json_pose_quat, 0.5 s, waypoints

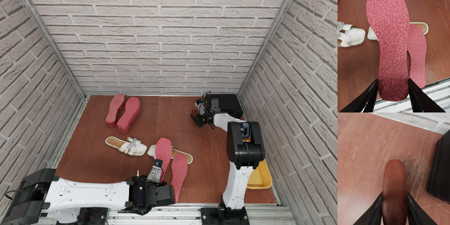R 511 -253 51, 57 23 -79, 37 -93 0, 43. L 124 -5 97, 53 -13 -84, -29 -96 -4, 57. Camera -52 -57 802, 63 -1 -78, 0 -100 1
{"right": {"position": [0.511, -0.253, 0.051], "rotation": [0.062, -0.928, -0.177, -0.321], "gripper": 0.043}, "left": {"position": [0.124, -0.005, 0.097], "rotation": [0.023, 0.948, -0.147, 0.283], "gripper": 0.057}}

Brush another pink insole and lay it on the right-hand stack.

{"right": {"rotation": [0.062, -0.928, -0.177, -0.322], "gripper": 0.028}, "left": {"position": [0.205, 0.008, 0.099], "rotation": [0.023, 0.940, -0.192, 0.281], "gripper": 0.046}}
